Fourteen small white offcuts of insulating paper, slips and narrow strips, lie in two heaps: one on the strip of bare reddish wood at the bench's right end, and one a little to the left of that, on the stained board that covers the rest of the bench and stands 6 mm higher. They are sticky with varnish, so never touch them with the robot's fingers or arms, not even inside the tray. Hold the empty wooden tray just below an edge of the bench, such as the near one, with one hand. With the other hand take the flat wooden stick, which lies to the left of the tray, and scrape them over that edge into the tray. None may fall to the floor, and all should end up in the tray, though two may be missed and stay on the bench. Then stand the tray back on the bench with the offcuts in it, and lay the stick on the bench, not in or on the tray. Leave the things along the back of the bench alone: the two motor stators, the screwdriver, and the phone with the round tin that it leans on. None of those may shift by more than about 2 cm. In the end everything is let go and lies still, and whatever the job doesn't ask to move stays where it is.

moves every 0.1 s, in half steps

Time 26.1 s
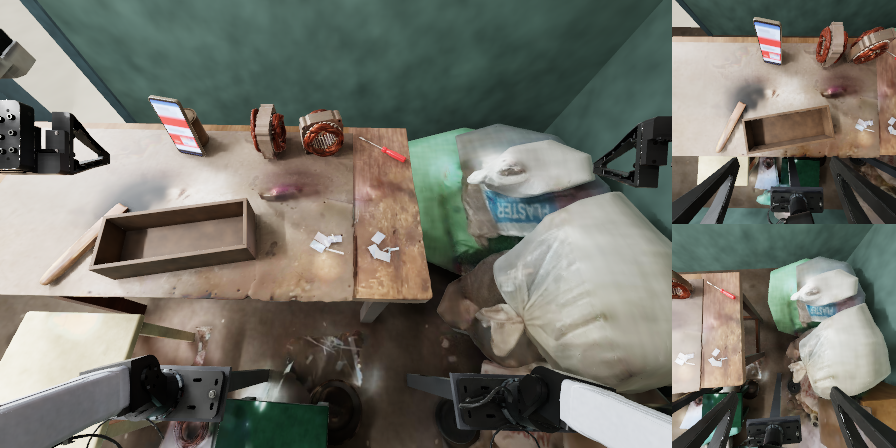C562 R592566305504587549600498496095 L413567308498589546600502501095

L482510496498504501465
L464522493498508501465
L443536488496514499483
L437542490498520501500
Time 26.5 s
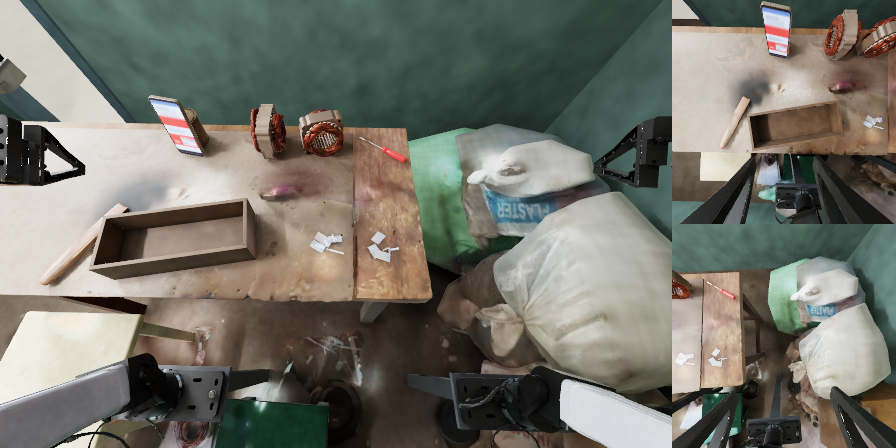C562 R592566305504587549600498496095 L405571306497590543600502502061

L439540494500524500500
L441542499500528500500
L441544501502530499500
L441544501502530499500
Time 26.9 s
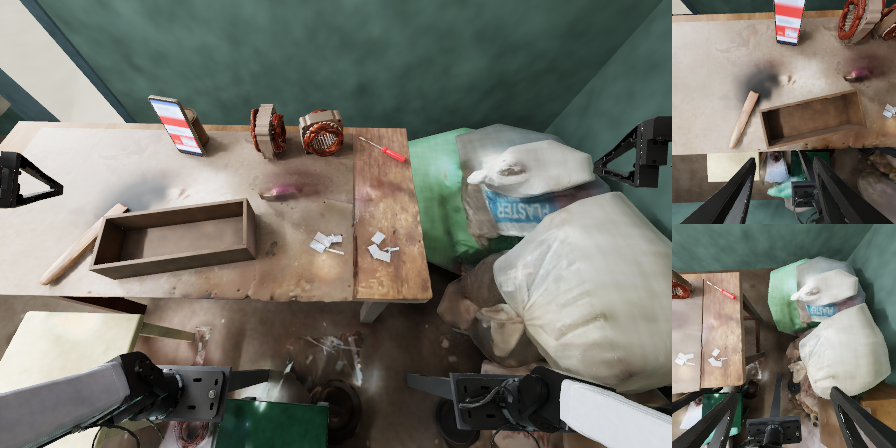C562 R592566305504587549600498496095 L393578303500592540600502495061

L441546499503530501500
L441546501503530501500
L441546499502528499500
L441548499502528499500
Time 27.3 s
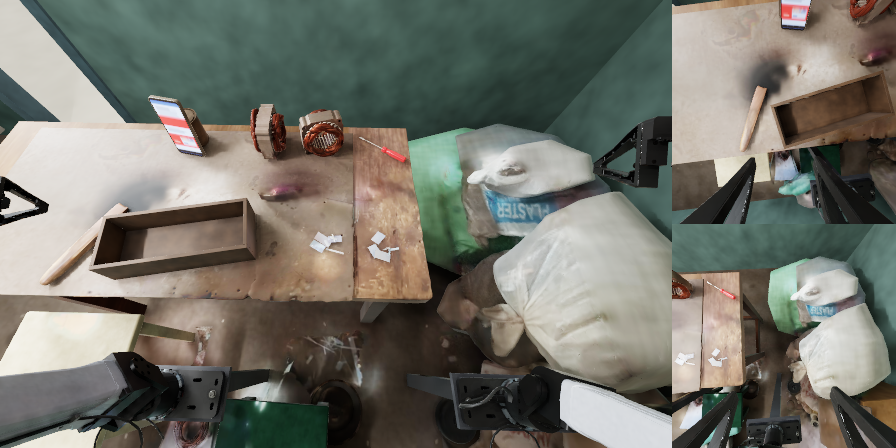C562 R592566305504587549600498496095 L382586301504593538599502486061

L440550498504526499500
L442550499504526499500
L442554497504526499500
L442556499502526499500
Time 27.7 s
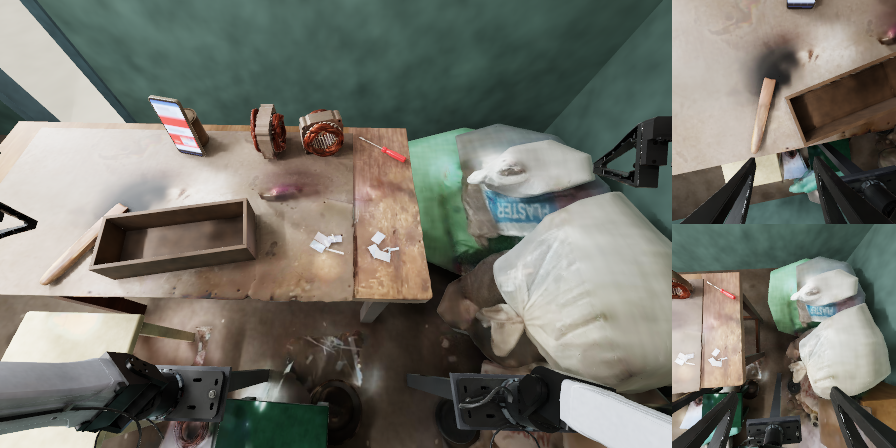C562 R592566305504587549600498496095 L371595299507593535598501478061

L444554498502524499500
L445556500502524499500
L445556500504524501500
L443552501504522501500
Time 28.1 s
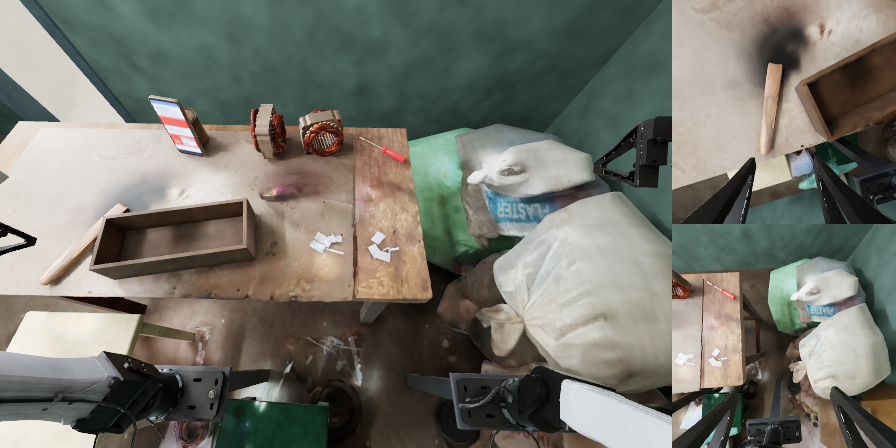C562 R592566305504587549600498496095 L361606297511594531595499469061

L448552503504522501500
L455548505505520502500
L466542505505518502500
L472534505504514501500
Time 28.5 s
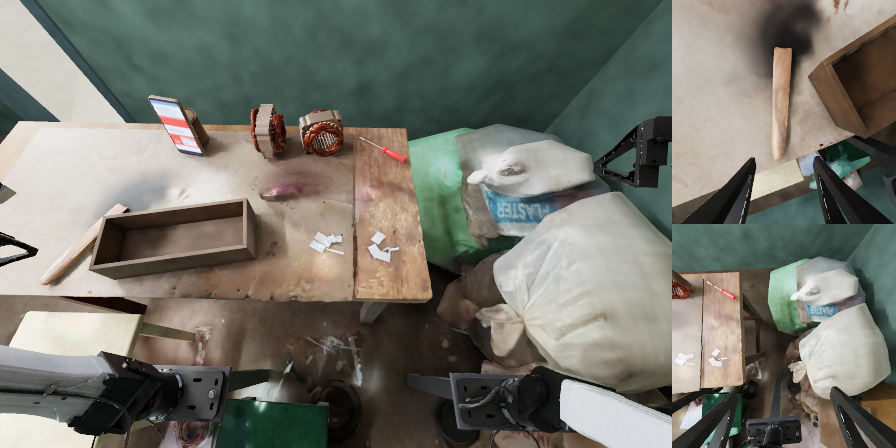C562 R592566305504587549600498496095 L354614297512594531593500462061

L478530503504512499500
L484528503502510499500
L489522504502510499500
L493518505502508499500
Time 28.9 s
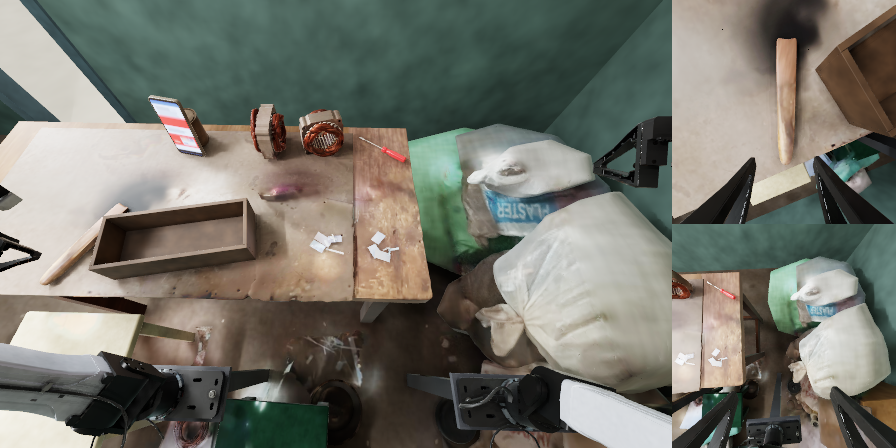C562 R592566305504587549600498496095 L351618297512594530591502458061

L497520503501506497500
L498522501501506496500
L500524500499506496500
L503524497498506494500
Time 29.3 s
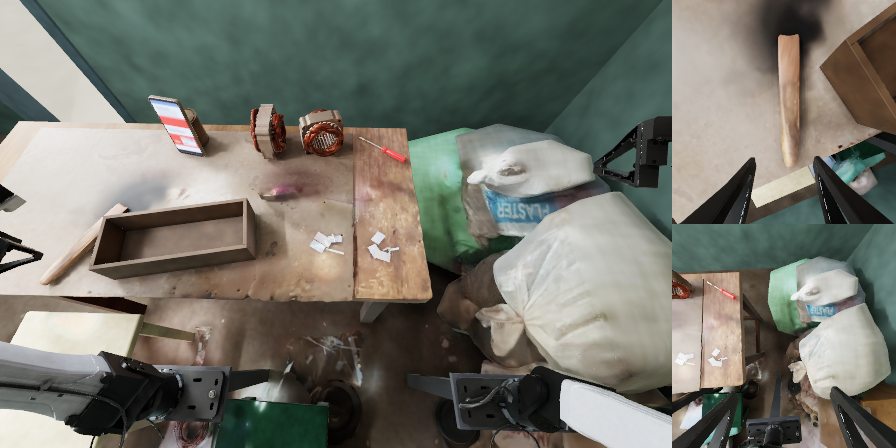C562 R592566305504587549600498496095 L350620298512594531590503456061

L505518496498504494500
L507514495498502494500
L507512495498502494500
L509512495500502494500
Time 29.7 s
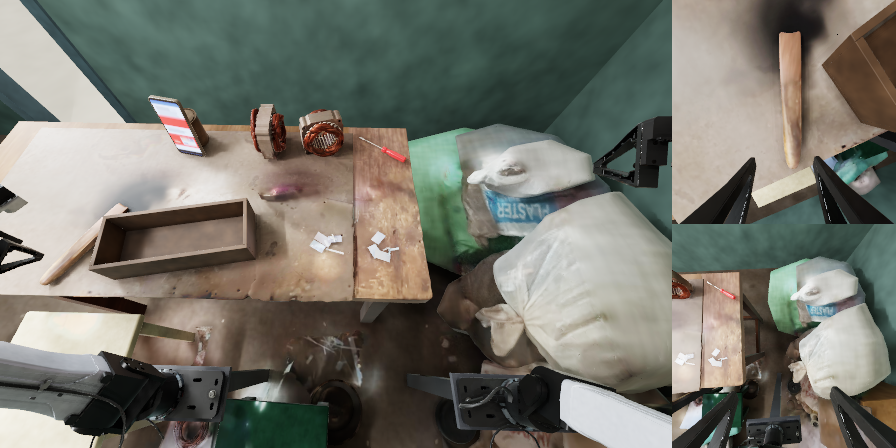C562 R592566305504587549600498496095 L349621298512595531589504455061

L509512495499502492500
L511512494499502492500
L511512496499500492500
L511510496499500492500
L511510496499500492500
L513512495499500492500
L513512495497500492500
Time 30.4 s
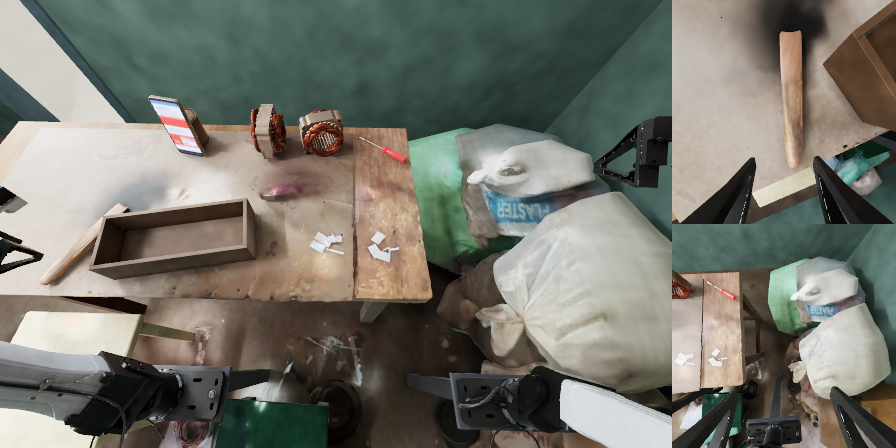C562 R592566305504587549600498496095 L349621298511595531589504455061

L513510495497500492500
L511510496499500492500
L511508496499500492500
L511508496499500492500
L511508496499500492500
L511508496499500492500
L511508496499500492500
L511508496499500492500
L511508496499500492500
L511508496499500492500
L511508496499500492500
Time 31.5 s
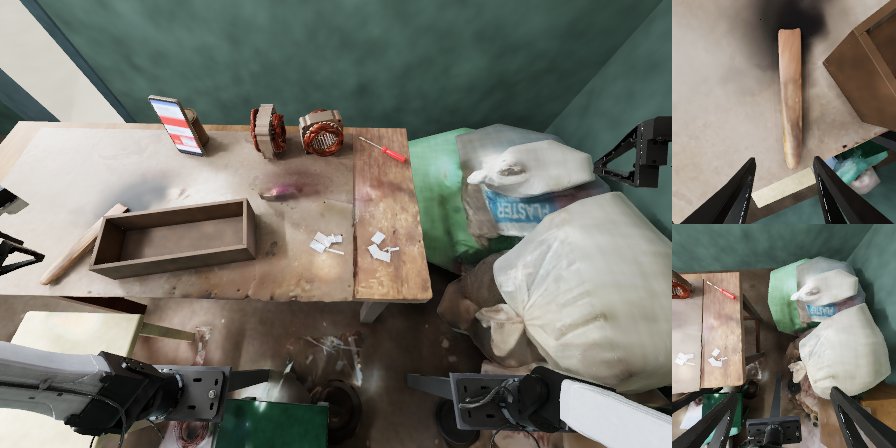C562 R592566305504587549600498496095 L349622297512595530589503455061

L510504499500502494500
L508502499
L507500502
L507498502
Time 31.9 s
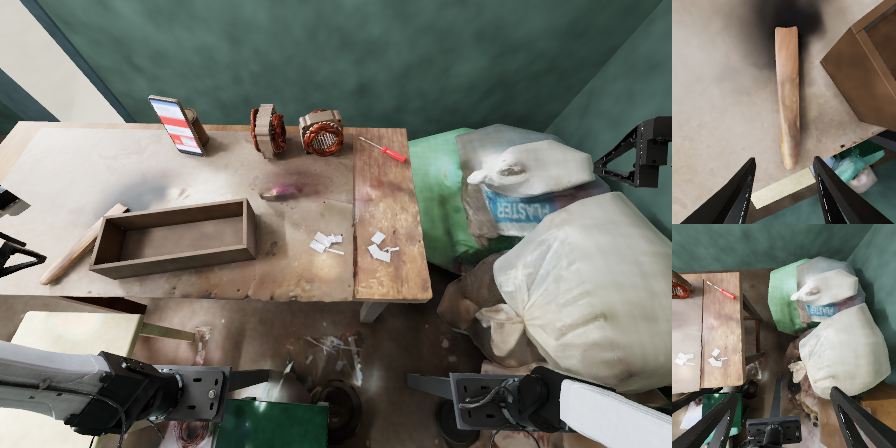C562 R592566305504587549600498496095 L350623297514595529589501455061

L505498502
L507520495501498497500
L506540492
L506564485501496497500
L495574487503496503500
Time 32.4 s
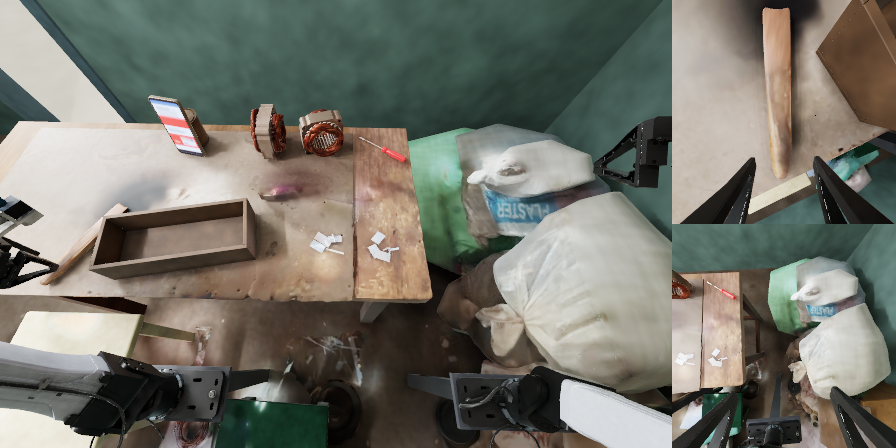C562 R592566305504587549600498496095 L353630294517595528590497456061

R483504500499500504461 L489566493506496504500
R465508502499500511461 L487554498506498506500
R439514502499500515480 L481526507507500508460
R418518503500502519500 L484510510507502508460
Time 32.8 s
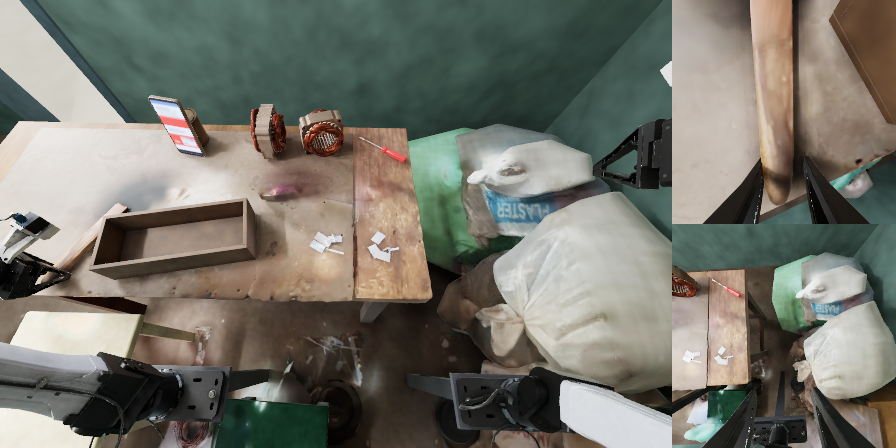C562 R586568305499588548600502498056 L352638292516595528591498458034

R429512501502504518500 L489500510506502506460
R429510501502508518500 L494500508503502503474
R427510504503510520500 L496500508503502503474
R434510504504508518500 L496500506503502503475
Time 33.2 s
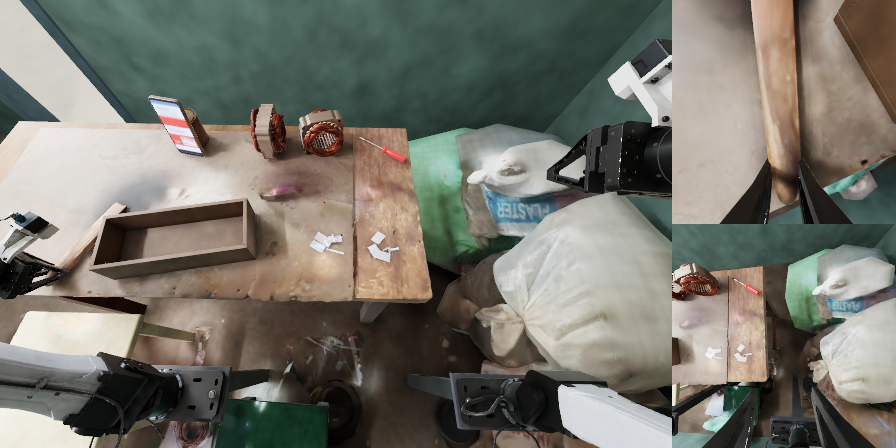C562 R574571305491588547599510499056 L352638292515595529590499457026

R432512506502508518500 L498500505
R429510508503510520500 L498500505
R435508508504508518500 L498500505
R432510506502508518500 L498480505
